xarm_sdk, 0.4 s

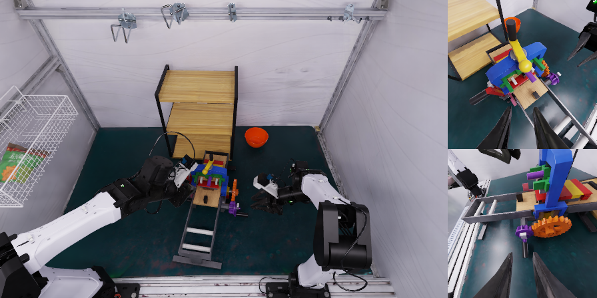R 261 -178 128, 6 86 -51, 97 -16 -16, 32. L 282 45 201, 52 -52 -67, -71 -70 0, 34. Camera -139 -67 873, 66 0 -75, -1 -100 0
right.set_servo_cartesian([261.2, -178.2, 127.6, -162.4, -57.9, 65.6])
right.set_gripper_position(298)
left.set_servo_cartesian([282.0, 45.0, 200.7, -179.6, -47.8, -45.5])
left.set_gripper_position(314)

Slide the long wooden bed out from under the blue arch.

right.set_servo_cartesian([261.0, -178.3, 127.4, -162.1, -57.8, 65.3])
right.set_gripper_position(309)
left.set_servo_cartesian([254.0, 9.1, 168.7, -183.3, -54.9, -7.6])
left.set_gripper_position(320)
